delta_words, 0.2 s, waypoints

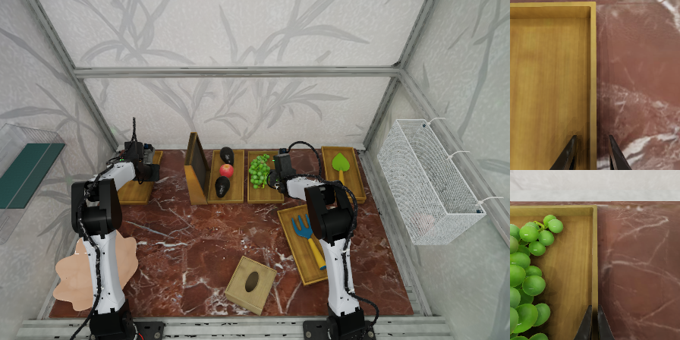R 107 861 699, 0 66 75, 100 -1 1, 5. L -425 865 701, 1 83 56, 100 -1 0, 29. Camera 886, 0 77 64, 100 0 0

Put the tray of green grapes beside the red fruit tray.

R left 15 down 3 away 9 tipaway 3 tipleft 1 close 5 L right 0 close 1
